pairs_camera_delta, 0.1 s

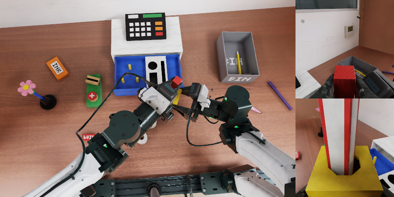R 85 -3 630, -92 -28 27, 35 -90 26, 52. L 70 -38 501, 67 -70 22, 74 65 -18, 18. Camera 786, 0 -32 -95

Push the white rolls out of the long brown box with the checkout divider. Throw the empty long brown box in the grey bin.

R: position x=+9 y=-7 z=+8 rotation rx=-0.9 ry=+1.2 rz=+1.9 grip=-41 | L: position x=+10 y=-12 z=+1 rotation rx=+0.0 ry=+1.7 rz=+1.6 grip=-18
